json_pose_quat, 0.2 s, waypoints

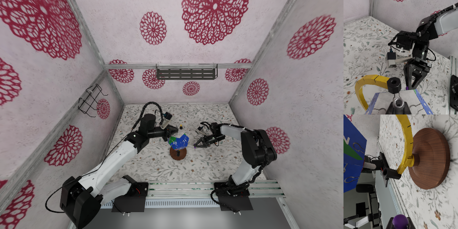R 239 -110 106, -23 90 -36, 20 -32 -93, 13. L 265 33 273, 32 -88 -35, -86 -43 29, 9. Camera -56 59 799, 64 0 -77, 0 -100 0
{"right": {"position": [0.239, -0.110, 0.106], "rotation": [0.563, -0.812, -0.148, 0.039], "gripper": 0.013}, "left": {"position": [0.265, 0.033, 0.273], "rotation": [0.395, 0.738, -0.360, 0.411], "gripper": 0.009}}

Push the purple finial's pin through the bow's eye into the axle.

{"right": {"position": [0.241, -0.105, 0.123], "rotation": [0.595, -0.790, -0.147, 0.029], "gripper": 0.000}, "left": {"position": [0.262, 0.033, 0.266], "rotation": [0.397, 0.743, -0.361, 0.401], "gripper": 0.000}}
